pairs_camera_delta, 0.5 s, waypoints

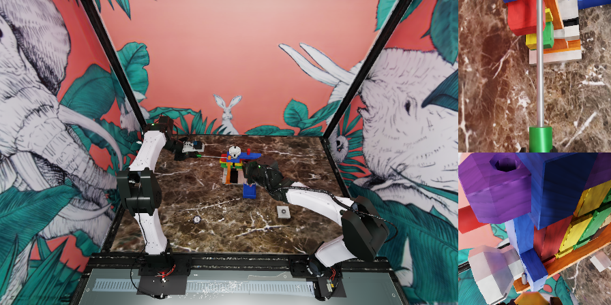R 68 51 836, -47 -34 81, -2 93 37, 21. L -158 12 869, 61 33 72, -7 93 -37, 15. Camera 874, 1 -64 -77

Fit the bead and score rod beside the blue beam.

R: position x=+15 y=-5 z=-2 rotation rx=-1.3 ry=+0.1 rz=+0.8 grip=-13 | L: position x=+16 y=+3 z=+2 rotation rx=-0.9 ry=+0.4 rz=-0.8 grip=-15
